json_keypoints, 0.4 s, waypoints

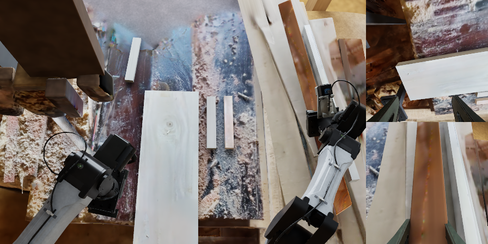R 514 -490 157, 73 1 -69, 14 -98 14, 42. L 239 80 213, -1 -2 -100, 98 -17 -1, 69. Camera 91 -101 1076, 38 1 -92, 3 -100 0
{"right": {"points": [426.7, -490.9, 239.4, 509.7, -459.3, 153.0, 518.5, -519.7, 161.3]}, "left": {"points": [240.5, 81.7, 332.5, 283.1, 72.1, 212.3, 195.8, 87.4, 212.8]}}

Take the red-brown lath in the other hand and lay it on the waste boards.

{"right": {"points": [427.8, -490.2, 227.6, 511.3, -480.4, 141.3, 513.8, -500.1, 143.8]}, "left": {"points": [239.7, 81.7, 331.6, 282.3, 72.2, 211.3, 194.8, 87.6, 211.9]}}
